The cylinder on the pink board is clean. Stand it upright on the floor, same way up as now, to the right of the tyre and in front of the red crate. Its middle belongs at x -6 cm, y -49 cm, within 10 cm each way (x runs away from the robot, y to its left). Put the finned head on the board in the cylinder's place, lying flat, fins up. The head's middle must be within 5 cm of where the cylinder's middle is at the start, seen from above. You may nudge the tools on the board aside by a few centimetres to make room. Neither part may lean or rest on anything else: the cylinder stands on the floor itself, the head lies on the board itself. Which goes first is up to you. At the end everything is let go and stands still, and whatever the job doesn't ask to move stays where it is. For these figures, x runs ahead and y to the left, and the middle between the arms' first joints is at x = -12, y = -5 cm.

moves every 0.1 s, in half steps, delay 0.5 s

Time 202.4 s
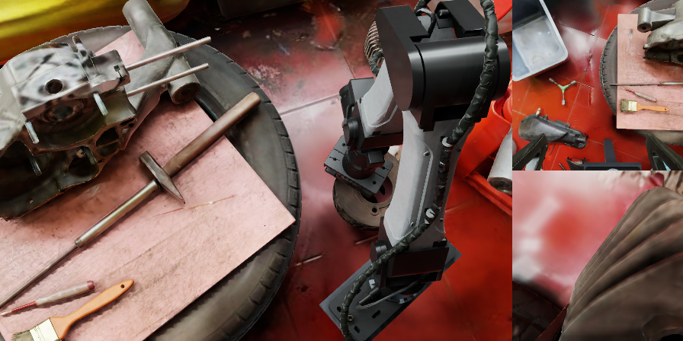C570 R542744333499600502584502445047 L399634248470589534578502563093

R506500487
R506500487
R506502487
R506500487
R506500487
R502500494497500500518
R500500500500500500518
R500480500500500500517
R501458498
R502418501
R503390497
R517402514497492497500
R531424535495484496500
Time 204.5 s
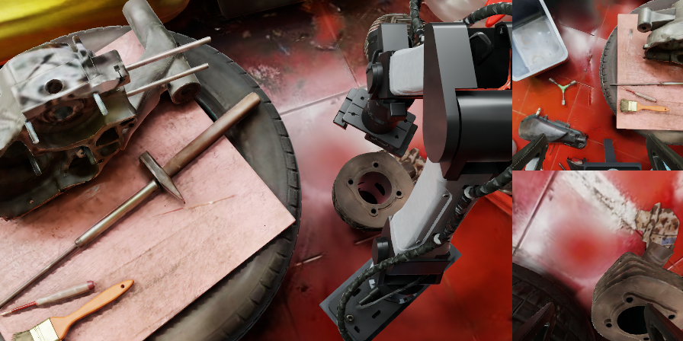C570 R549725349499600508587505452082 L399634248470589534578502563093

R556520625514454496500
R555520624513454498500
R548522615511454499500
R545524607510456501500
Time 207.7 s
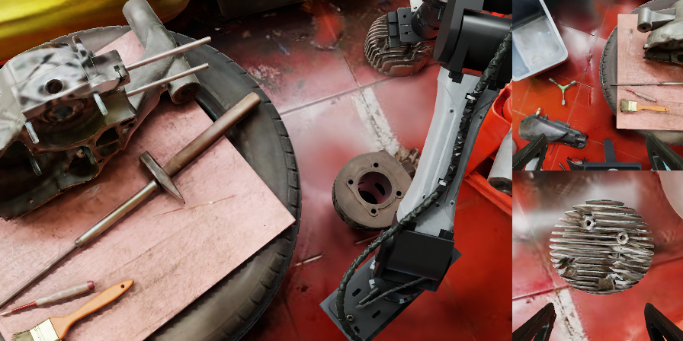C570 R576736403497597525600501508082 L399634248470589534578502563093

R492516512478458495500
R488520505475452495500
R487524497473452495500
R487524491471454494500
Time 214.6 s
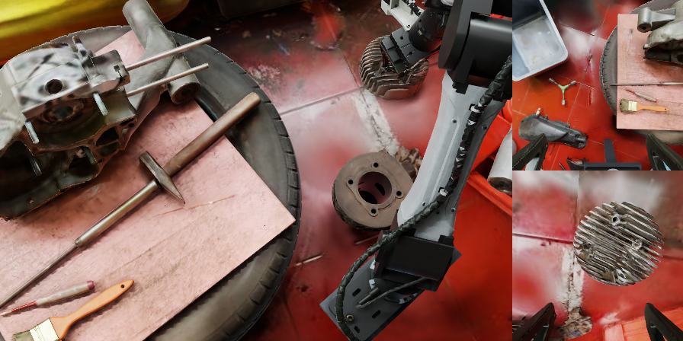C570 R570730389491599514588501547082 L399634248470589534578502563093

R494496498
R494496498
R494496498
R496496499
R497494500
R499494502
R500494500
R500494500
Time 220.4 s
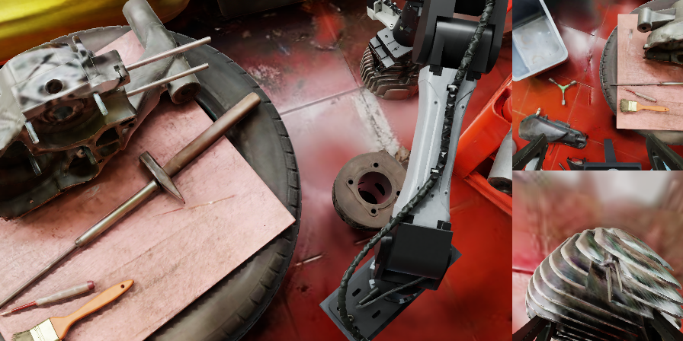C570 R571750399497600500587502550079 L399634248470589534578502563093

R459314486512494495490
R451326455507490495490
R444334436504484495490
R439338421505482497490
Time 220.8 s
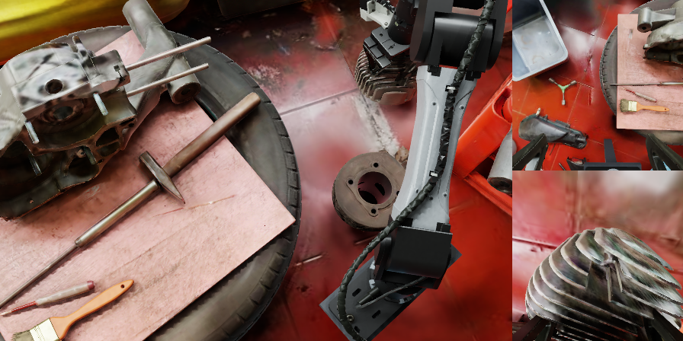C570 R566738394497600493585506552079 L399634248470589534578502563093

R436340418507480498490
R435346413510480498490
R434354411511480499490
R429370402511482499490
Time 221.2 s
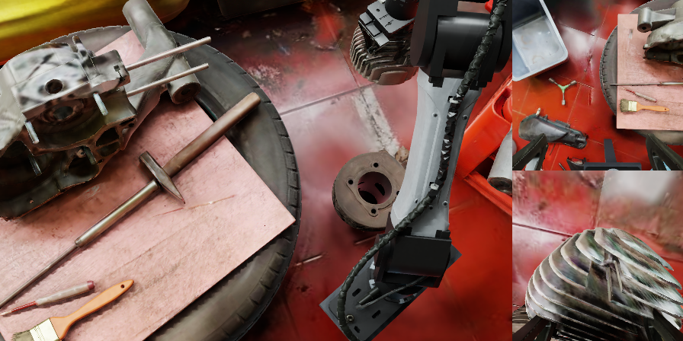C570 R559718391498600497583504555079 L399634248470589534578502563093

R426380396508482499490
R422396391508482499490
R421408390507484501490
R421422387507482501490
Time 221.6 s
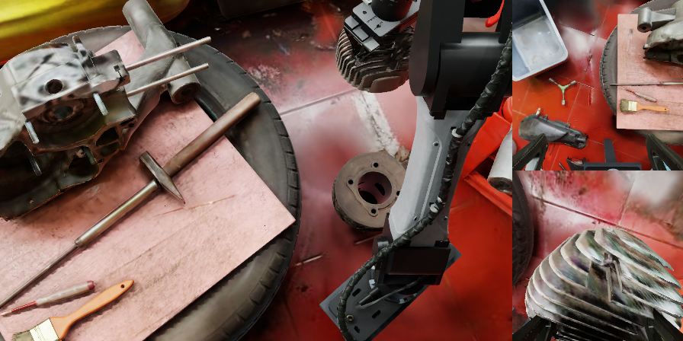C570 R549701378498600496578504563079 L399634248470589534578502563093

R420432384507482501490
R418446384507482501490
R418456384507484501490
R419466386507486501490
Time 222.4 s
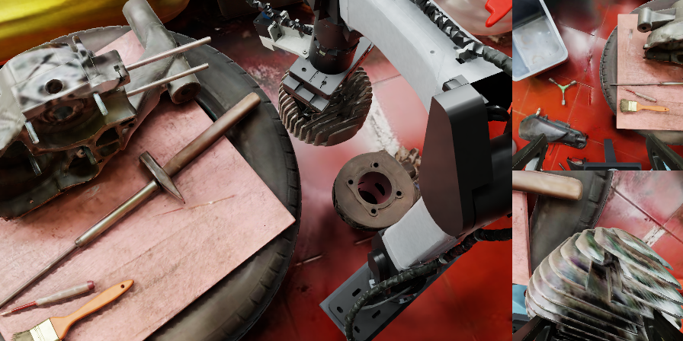C570 R521682344499600498559502581079 L399634248470589534578502563093

R420476397509494505490
R426478405508494507490
R430480416508496507490
R440486441506498508490
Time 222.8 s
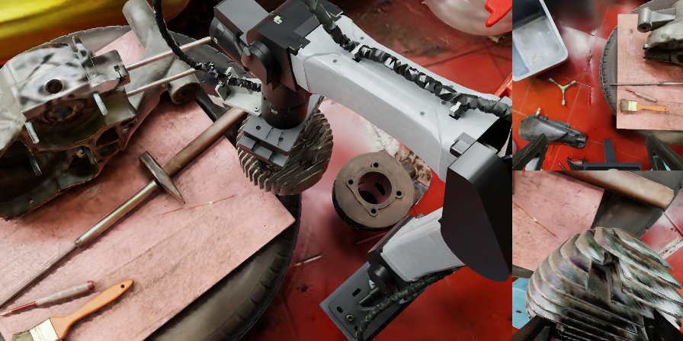C570 R505681322501600497546503589079 L399634248470589534578502563093

R443488459508498509490
R451494477508502512490
R456500483508504512490
R464510493508504512490
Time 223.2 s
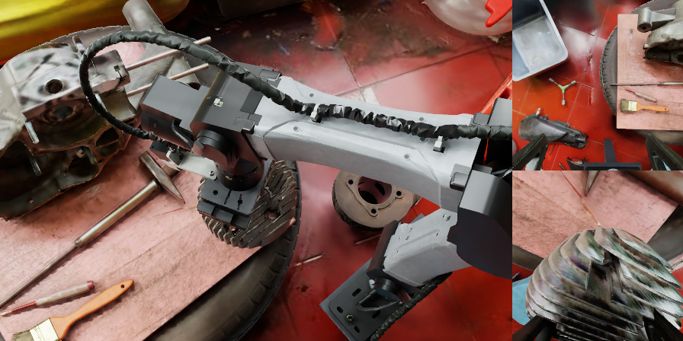C570 R493682304502600497536502593079 L399634248470589534578502563093

R471520496508502512490
R483528501508502509490
R488526505506500508490
R486510507508500509490
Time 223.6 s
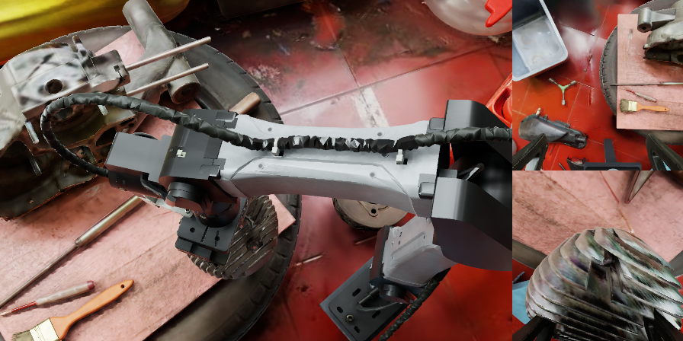C570 R488686297504600497534502594079 L399634248470589534578502563093

R484492507506500511490
R484482507506500511490
R486480507506500508490
R486480507506500508490
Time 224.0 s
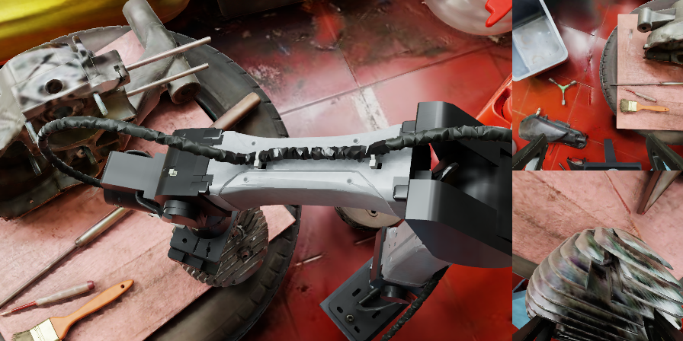C570 R486692296502600497536502593079 L399634248470589534578502563093

R488480505506500508490
R486480507506500508490
R486480507506500508490
R489480506506500508490
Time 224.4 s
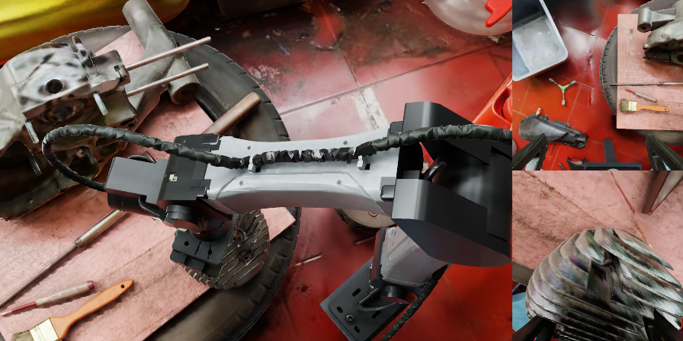C570 R486695296503600497536502593079 L399634248470589534578502563093

R490480505506498508490
R492480506506498508490
R493480505506498508490
R493480505506500505490
R493478505506500505490
R490476512506498505490
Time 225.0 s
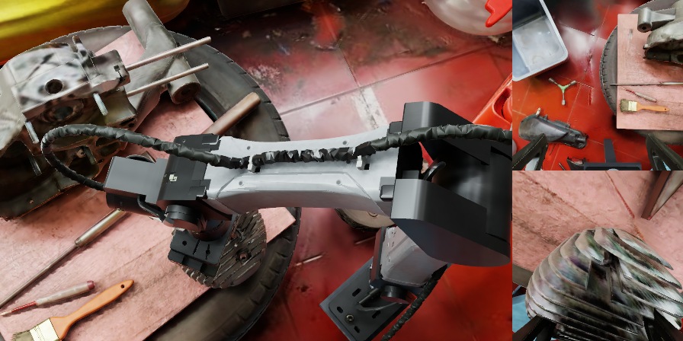C570 R485695296501600498536502593079 L399634248470589534578502563093

R483474517506498505490
R475474526506498505490
R468476534506498508490
R466476539506498508490
R465476541508498509490
R465476538509498508490
R466476537509498508490
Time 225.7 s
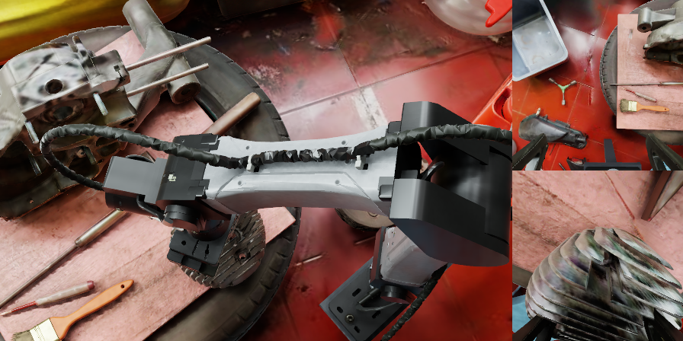C570 R484695296502600497536502593079 L399634248470589534578502563093

R470476532509498508490
R474476530509498508490
R480476523509498508490
R485476521509498508490
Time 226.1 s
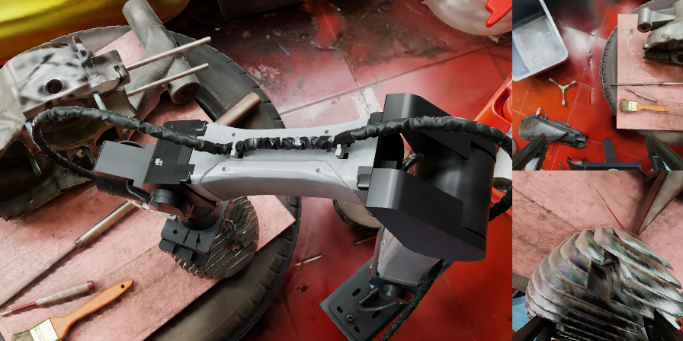C570 R482695299502600496536503593079 L399634248470589534578502563093

R492476512509498508490
R496476505509498508490
R503478497509498508490
R508478494509498508490
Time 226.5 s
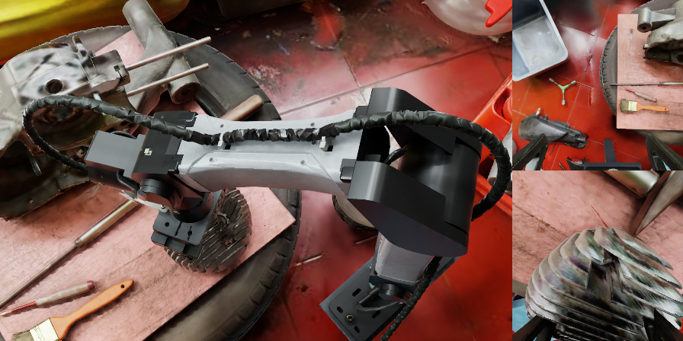C570 R479695302502600496536503593079 L399634248470589534578502563093

R509478492509498508490
R507482492508498507490
R508488491506498505490
R508492494505498504490
R508498494506498502490
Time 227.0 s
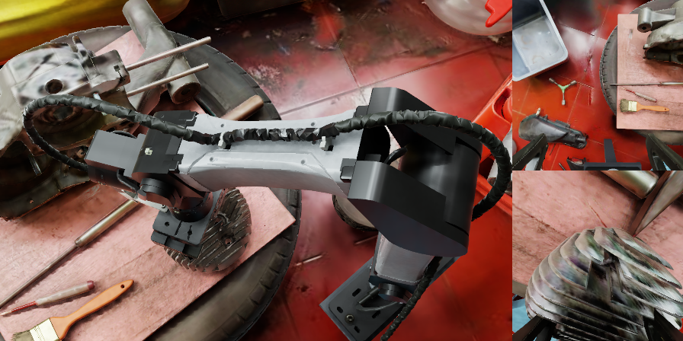C570 R479695302501600496536503593079 L399634248470589534578502563093

R507500495
R508500494
R509500492
R511500494
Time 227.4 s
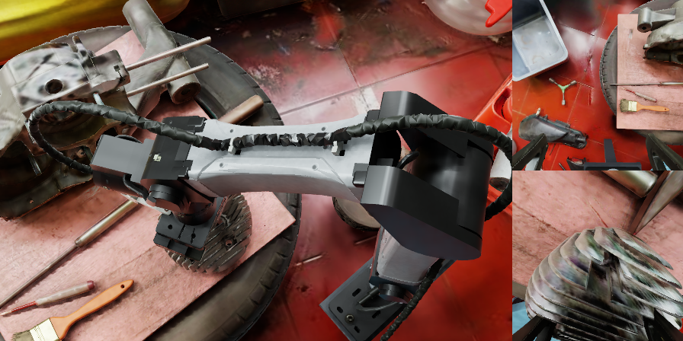C570 R480695301499600498537502593079 L399634248470589534578502563093

R510500495
R510500495
R510500495
R508500494
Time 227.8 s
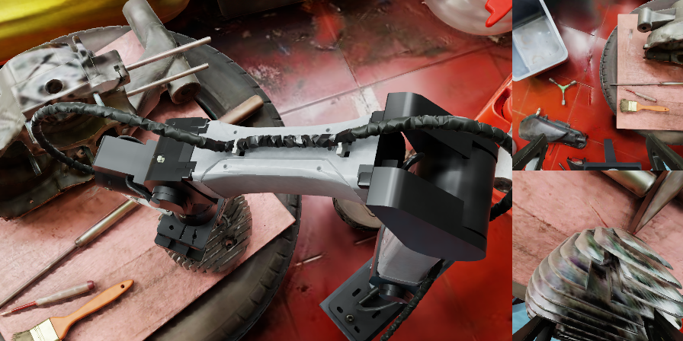C570 R480695301498600499537501593079 L399634248470589534578502563093

R510500495
R511492494
R511482494
R512476489
R513470488
R515470486
R513472488
R508478494503498505490
R507484495503498505490
R507482495503498505490
R504488495505498504490
R504494495
R503498497
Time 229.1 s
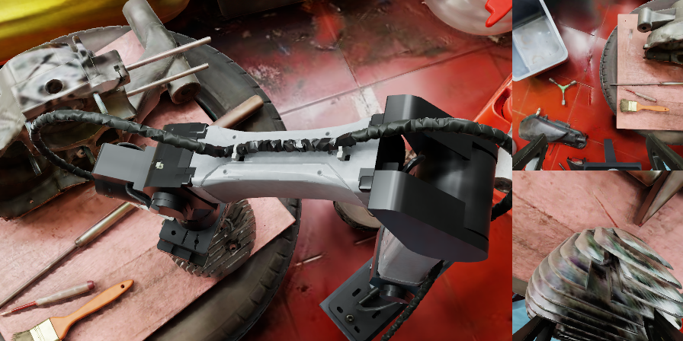C570 R481695299501600499536501593079 L399634248470589534578502563093

R505498497
R505498497
R507498495
R505498497
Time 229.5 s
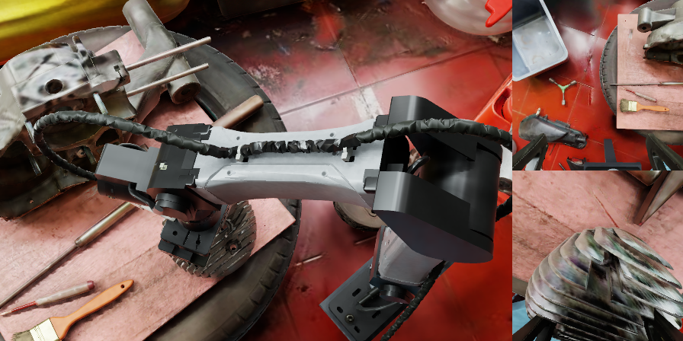C570 R481695299499600499536501593079 L399634248470589534578502563093

R505498497
R505498497
R507498495
R505498497
R505498497
R505498497
R505498497
R503496500503498500514
R502494504503500500505
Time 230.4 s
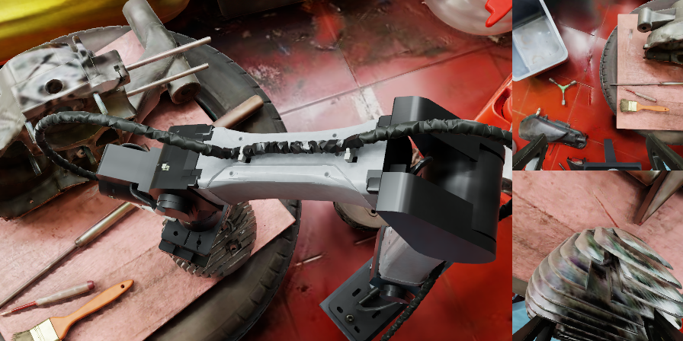C570 R481695299499600499536501593079 L399634248470589534578502563093

R502470504
R502448504
R503404505502500504500
R505366507503500508500
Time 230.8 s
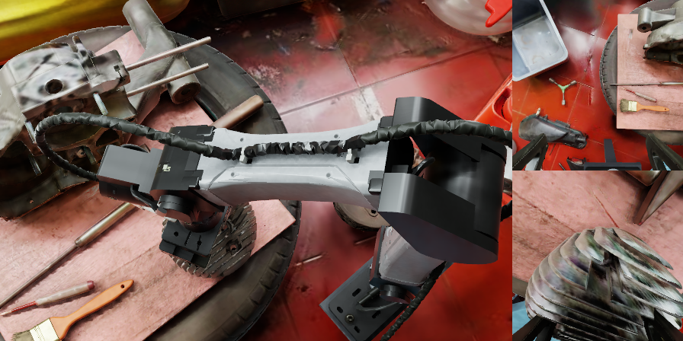C570 R481695299498600500536501593079 L399634248470589534578502563093

R519346508507500519500
R535346512512500526500
R545378509511500520500
R539404513510500516500
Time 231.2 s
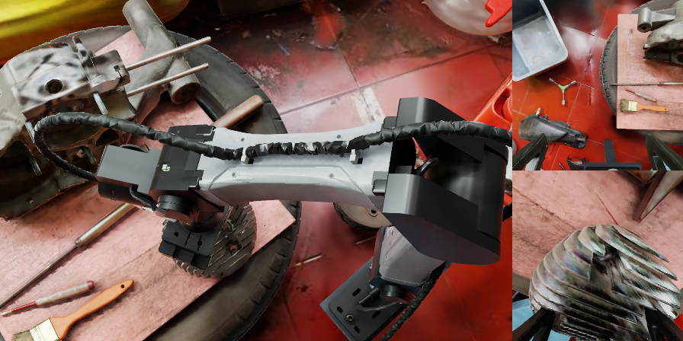C570 R482692299499600500536500593084 L399634248470589534578502563093

R522444514506500508500
R512470513
R506480511
R501480511
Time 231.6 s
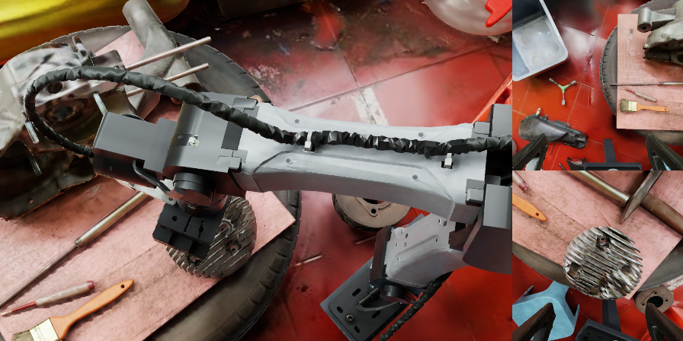C570 R484669299485599504536502593084 L399634248470589534578502563093

R498480511503500505500
R497480513505500507500
R497480513505500507500
R497480513505500507500
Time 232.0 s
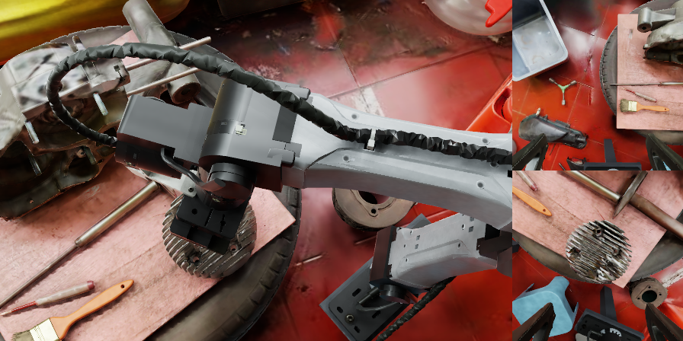C570 R487664299484599505536501593084 L399634248470589534578502563093

R497480513503500505500
R497480513503500505500
R497480510503500505500
R496482507503500505500
R496482507503500505500
R496482507503500505500
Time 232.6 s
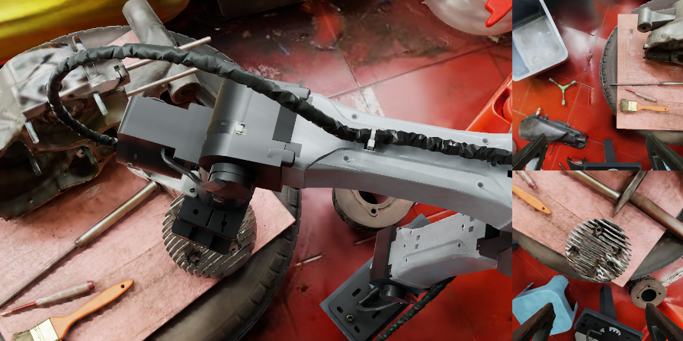C570 R487664299484599505535501594084 L399634248470589534578502563093

R496484507503500505500
R496482507503500505500
R496482507
R496482507
R496482507503500505500
R498482506
R498486506
R499488504
R499490504
R499490504
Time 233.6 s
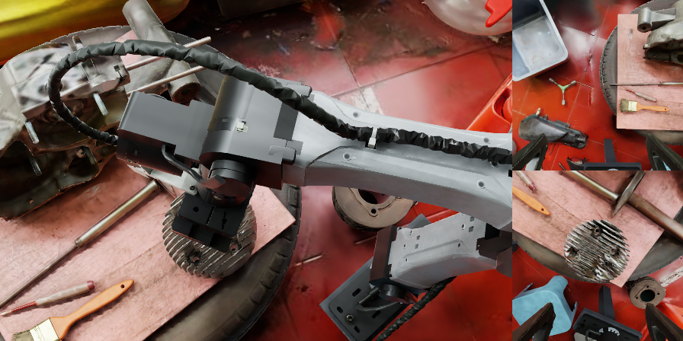C570 R487664300484599506535501594084 L399634248470589534578502563093

R499490504
R499490504
R499490504
R499490504
R499494504
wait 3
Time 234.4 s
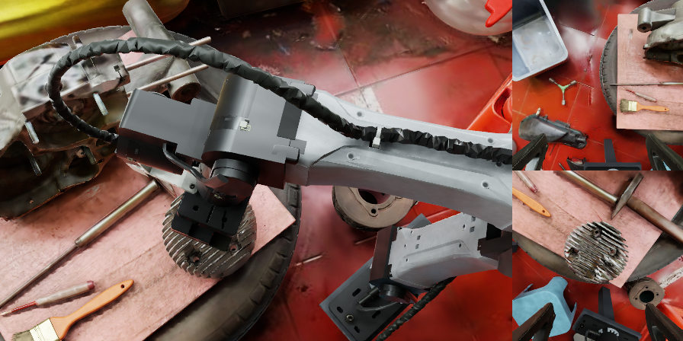C570 R487663300483598506535500594084 L399634248470589534578502563093

hold
hold
hold
hold
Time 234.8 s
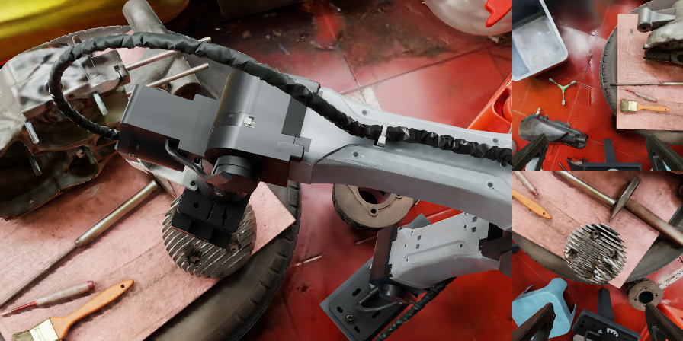C570 R486662301482598507535500594084 L399634248470589534578502563093

done
